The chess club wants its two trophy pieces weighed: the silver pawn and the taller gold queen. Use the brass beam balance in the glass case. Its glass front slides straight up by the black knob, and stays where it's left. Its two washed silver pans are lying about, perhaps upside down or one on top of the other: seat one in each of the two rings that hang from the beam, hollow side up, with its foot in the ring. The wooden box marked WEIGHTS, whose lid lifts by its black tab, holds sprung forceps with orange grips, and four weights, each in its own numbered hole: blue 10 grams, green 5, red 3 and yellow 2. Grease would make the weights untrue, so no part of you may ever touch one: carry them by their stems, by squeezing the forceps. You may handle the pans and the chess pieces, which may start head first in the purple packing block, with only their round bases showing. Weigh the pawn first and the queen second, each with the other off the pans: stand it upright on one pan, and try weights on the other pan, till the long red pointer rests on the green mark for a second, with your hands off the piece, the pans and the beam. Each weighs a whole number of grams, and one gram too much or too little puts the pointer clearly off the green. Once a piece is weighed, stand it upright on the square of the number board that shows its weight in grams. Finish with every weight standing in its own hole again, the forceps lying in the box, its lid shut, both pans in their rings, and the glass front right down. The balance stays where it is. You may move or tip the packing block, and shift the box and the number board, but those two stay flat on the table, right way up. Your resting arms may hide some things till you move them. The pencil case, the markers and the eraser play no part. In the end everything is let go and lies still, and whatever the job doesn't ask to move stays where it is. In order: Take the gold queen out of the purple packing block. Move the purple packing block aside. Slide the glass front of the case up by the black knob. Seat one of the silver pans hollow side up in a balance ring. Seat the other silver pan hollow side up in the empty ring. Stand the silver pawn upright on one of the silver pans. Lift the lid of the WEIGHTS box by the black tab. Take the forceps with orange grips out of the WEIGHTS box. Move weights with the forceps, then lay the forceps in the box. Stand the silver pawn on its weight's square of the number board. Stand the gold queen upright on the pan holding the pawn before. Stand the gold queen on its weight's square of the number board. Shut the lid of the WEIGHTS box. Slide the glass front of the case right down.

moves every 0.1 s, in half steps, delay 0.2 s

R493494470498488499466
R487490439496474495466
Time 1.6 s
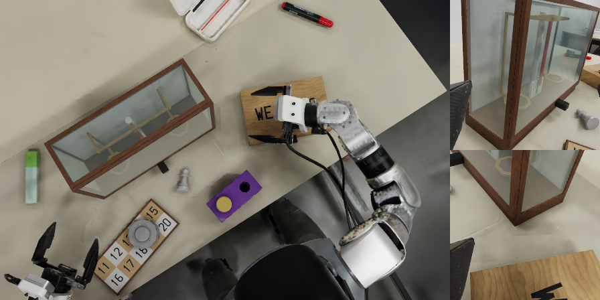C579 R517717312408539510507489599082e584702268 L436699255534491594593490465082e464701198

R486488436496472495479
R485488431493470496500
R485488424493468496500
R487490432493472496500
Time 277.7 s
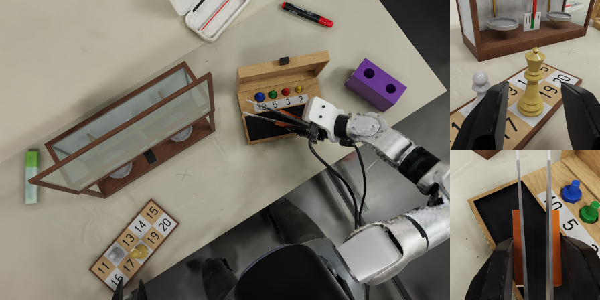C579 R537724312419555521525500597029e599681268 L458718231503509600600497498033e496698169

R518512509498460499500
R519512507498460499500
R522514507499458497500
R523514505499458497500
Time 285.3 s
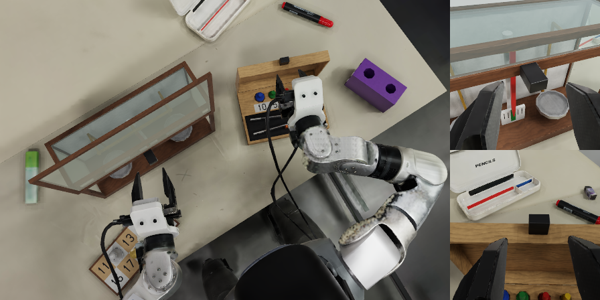C579 R534696328480534592598501521038e589687277 L472686281483523596598499518040e460696202

R502494504
R502494504
R501494506
R501494503
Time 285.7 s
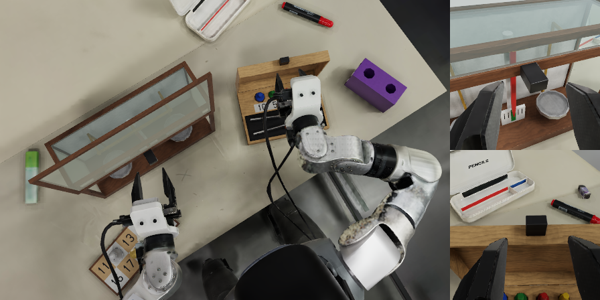C579 R534697328483534593598500518038e587688278 L472686281483523596598499518040e460696202

R501496503
R499496502
R499496502
hold
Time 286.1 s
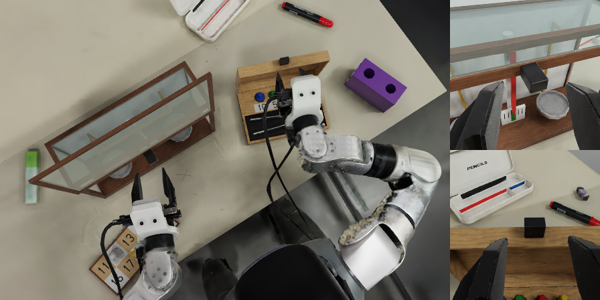C579 R534696328484533593598500517038e587688278 L472686281483523596598499518040e460696202

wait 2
R498512518
R497526534
R496532543
R496530540
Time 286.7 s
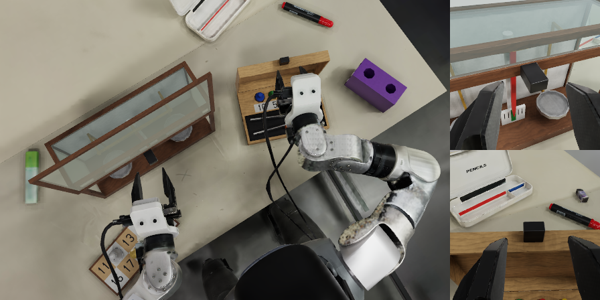C579 R534697331484533593599500517038e586689278 L472686281483523596598499518040e460696202

R494520534
R495516530
R497510519500500500494
R499506509500500500494
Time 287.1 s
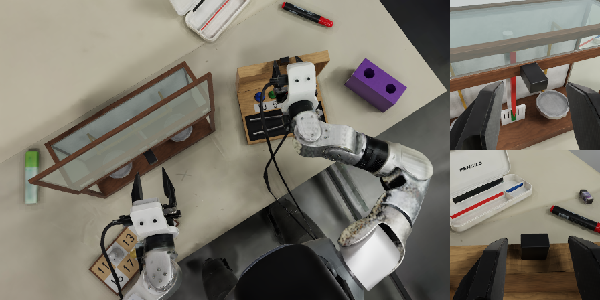C579 R533701337484533593599500517038e585690279 L472686281483523596598499518040e460696202

R499502502499500502488
R497500498499498502488
R497500498499498502488
R497500498499498502488
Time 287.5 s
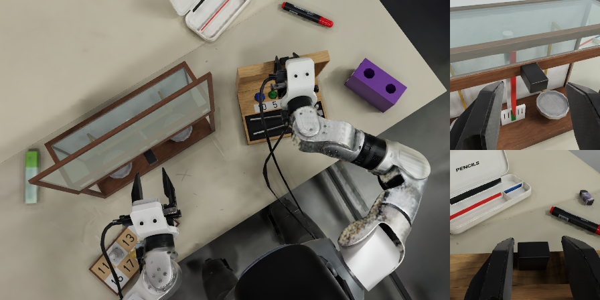C579 R534702339485533593599499516024e584690279 L472686281483523596598499518040e460696202

R498500499499500502489
R500500500500500500490
R500500500500500500494
R500500500500500500494
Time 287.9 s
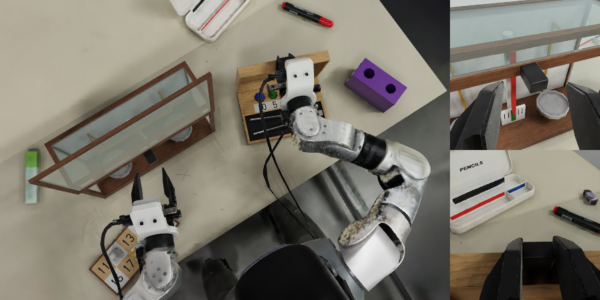C579 R533702339483533593598500518018e584690279 L472686281483523596598499518040e460696202

R504500479506500502494
R509500460511500502504
R510502447513500501500
R510506444513500501500
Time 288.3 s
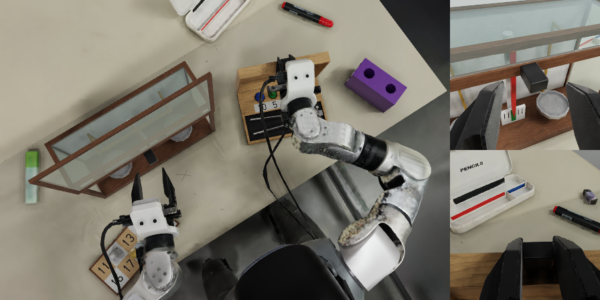C579 R533702336483530594598501518018e585691278 L472686281483523596598499518040e460696202

R510510444510500499500
R510514444507500500500
R510520444
R508524443
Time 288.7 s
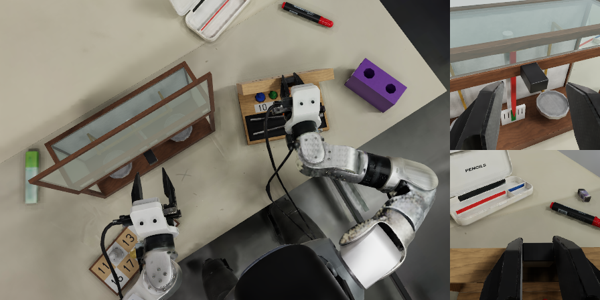C579 R536703327483525595599500517018e589694272 L472686281483523596598499518040e460696202

R507534445
R507540445
R506548447
R506554449
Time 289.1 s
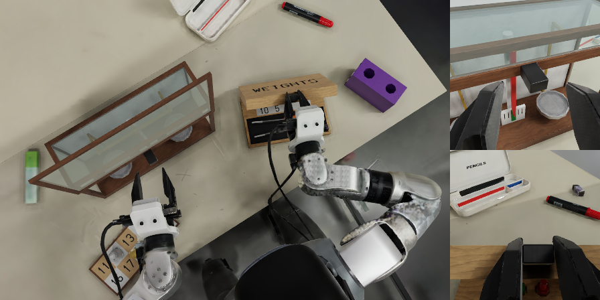C579 R537706319484521596599501516018e591696266 L472686281483523596598499518040e460696202

R505560451497498498500
R506566454
R507574457496498495500
R505580458494498494500
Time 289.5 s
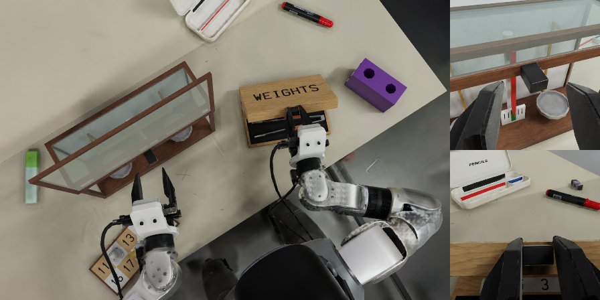C579 R538709313484517597599503516018e592699261 L472686281483523596598499518040e460696202

R506590461491498492500
R508586465490498489500
R505556474497496493500
R503542481
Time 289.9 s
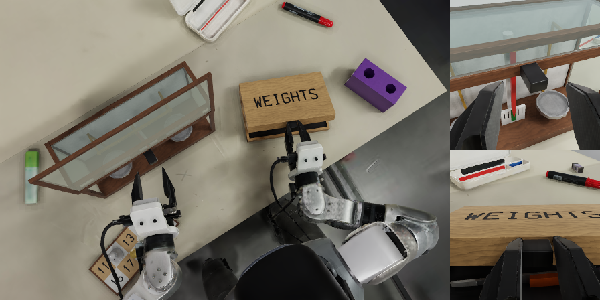C579 R539722308484518597599501516018e591703254 L472686281483523596598499518040e460696202

R502542482
R502540482
R501532484
R501530484497498498500
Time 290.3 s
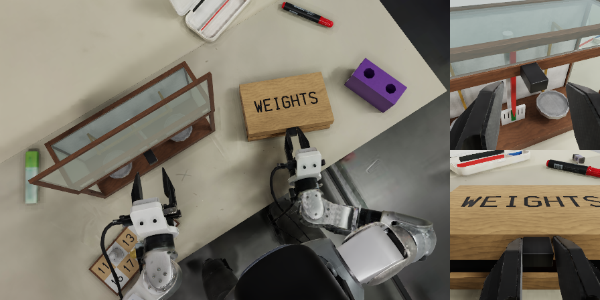C579 R540726307483516597599501517018e590704251 L472686281483523596598499518040e460696202

R501530484e492508478
R499532483
R500530486
R500526486
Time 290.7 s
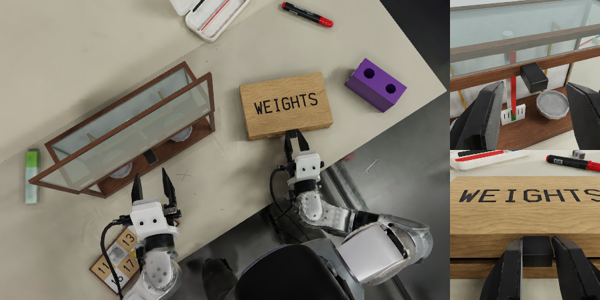C579 R540729306484515597599501517018e589705250 L472686281483523596598499518040e460696202

R500522486495498497500
R500516486494500498500
R500516486494500498500
R500516486492498497500
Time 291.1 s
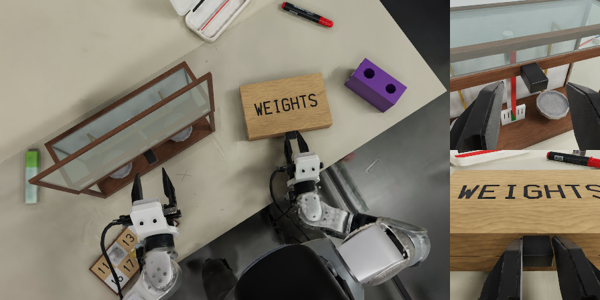C579 R540730306483515597599501517018e588706249 L472686281483523596598499518040e460696202

R500516486492498497500
R496514488495498497500
R498512489
R498510492
R498510492
R500510493
R500508493
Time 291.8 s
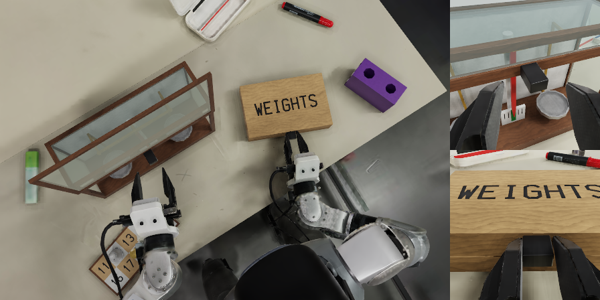C579 R540730306484515598599501516018e588706248 L472686281483523596598499518040e460696202

R500508493
R500508493
R500508493
R500508493
R500508493
R500508493
R500508493
R500508493
R500508493497500498532 L500508507502486501500
R500508493497500498532 L499514513505472503500
R499496502501500503522 L503518518505466503500
R497490508505500503505 L498520518504466505500
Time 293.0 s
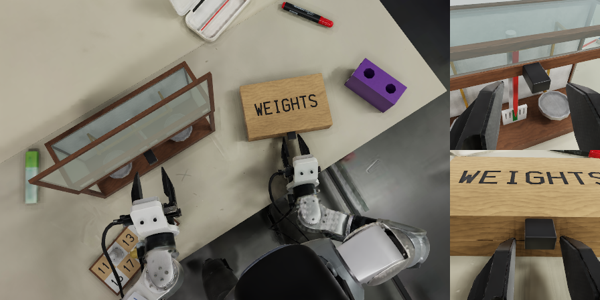C579 R540733304484519597599499517036e588706248 L472687281478522595597498522040e461697204

R502468494 L497518519504470505500
R505450477 L491518521504470505500
R503432462 L489512521504474505500
R501434458 L488508523502478504500
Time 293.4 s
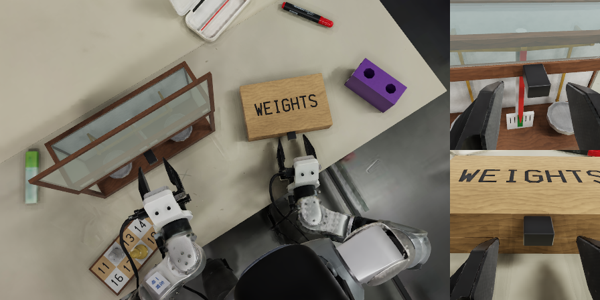C579 R540729303484518597599500516049e590705247 L471690286459519589591498542040e466704214

R498454473 L490502515502486504460
R497476486 L497500508501494503460
R498492496 L502498501501498503474
R498498496 L500498500501498503485
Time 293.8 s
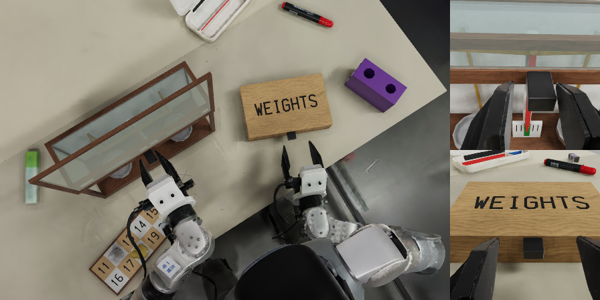C579 R541721298484517597599501516049e593702245 L470691289450517585586499551016e469706218

L500498500502500501485
L500498500502500501485
hold
hold
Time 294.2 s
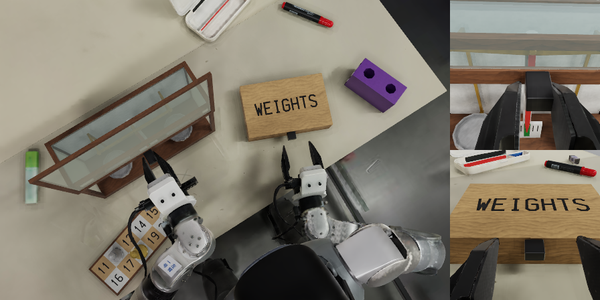C579 R541721298483517597599500517049e593702245 L470691288450517585586499551016e469706218

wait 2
L498520499
L500544500
L498564499497498501490
L500570500
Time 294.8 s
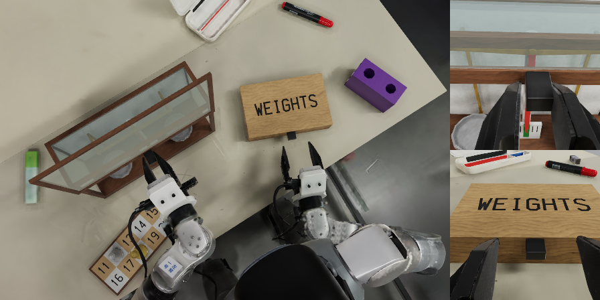C579 R541721297483517597599500517049e593702245 L470693288450516585586498551017e470707216

L500570500
L502572501496500500490
L502572501
L502572501
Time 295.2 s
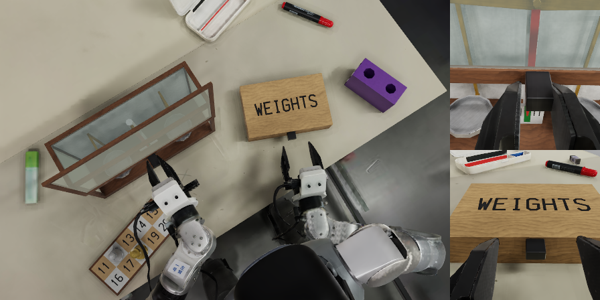C579 R541721297483517597599500517049e593702245 L470703288449516585586499551016e473710210

L502572501
L502570501497502498490
L500566500
L500560500
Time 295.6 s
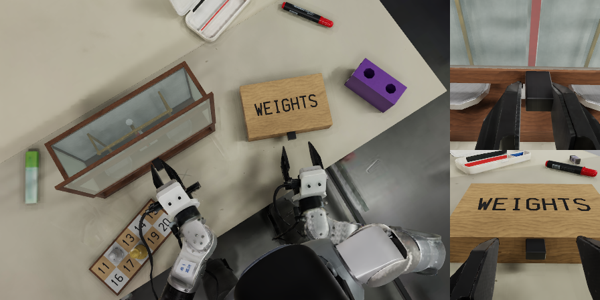C579 R541721297483517597599500517049e593702245 L470717288449519584585499552016e476712206

L500546500
L500538500
L502532501
L500528500
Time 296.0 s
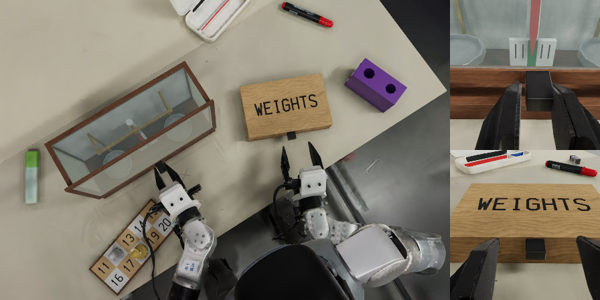C579 R541721297483517597599500517049e593702245 L470725288450519584586499552016e479713204

L502524501
L502518501498500499490
L500516500
L502516501
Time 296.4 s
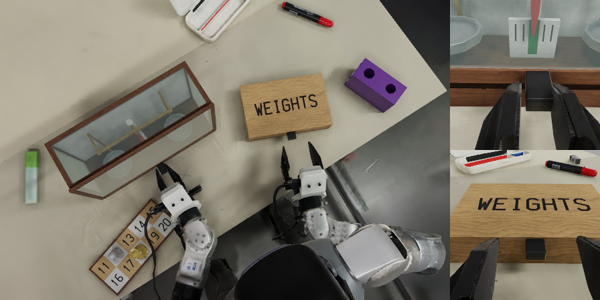C579 R541721297483517597599500517049e593702245 L470729288449519584586499552016e480714204

L502518501
L502514501
L502508501
L500506500
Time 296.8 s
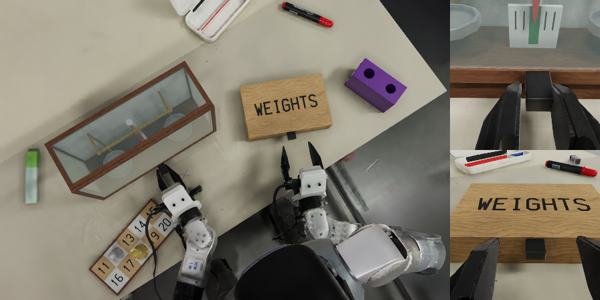C579 R541721297483517597599500517049e593702245 L470731288449519584585499552016e481715205

L502506501
L502506501
L500506500
L502506501
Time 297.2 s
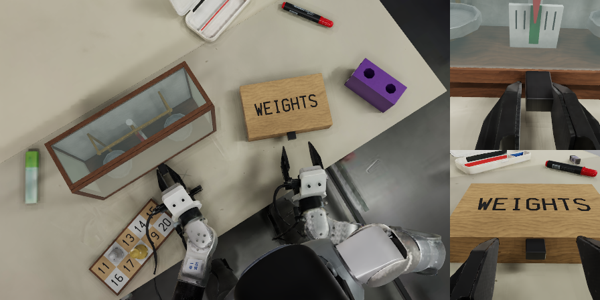C579 R541721297483517597599500517049e593702245 L470731288449519584585499552016e482715205

L502506501
L502506501
L502506501
L500506500
L500506500
L502506501
L502506501
L502506501496502500525
L500506500496502500525
L502502501498502499520
L508498503
L508496503
L506498502
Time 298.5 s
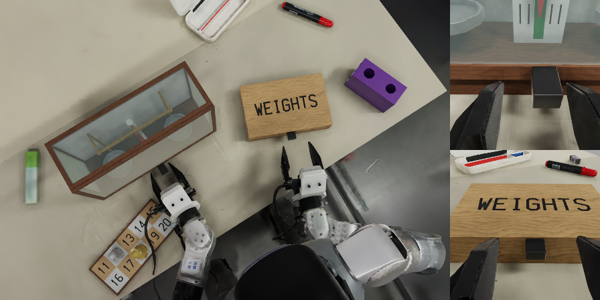C579 R541721297483517597599500517049e593702245 L469733288449521583585501552040e481714205

L506498502
L516484479
L527466458
L534440448
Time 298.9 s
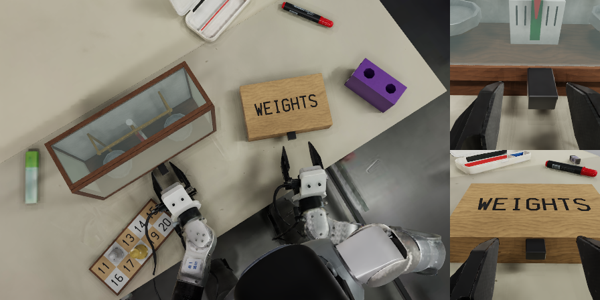C579 R541721297483517597599500517049e593702245 L470732288450521584586500551040e481714203

L533424452
L524444470
L513474484
L503496495
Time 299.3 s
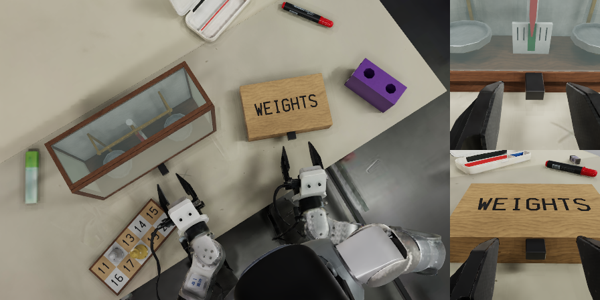C579 R541721297483517597599500517049e593702245 L475721280450520584586500551040e480713198

L499502497
L499504497
L499504497
L499504497
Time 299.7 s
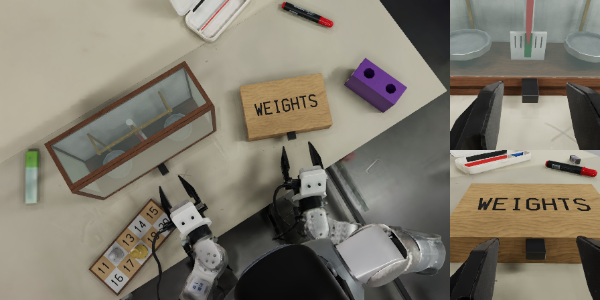C579 R541721297483517597599500517049e593702245 L475720280450520584586499551040e479712197

hold
hold
hold
hold
hold
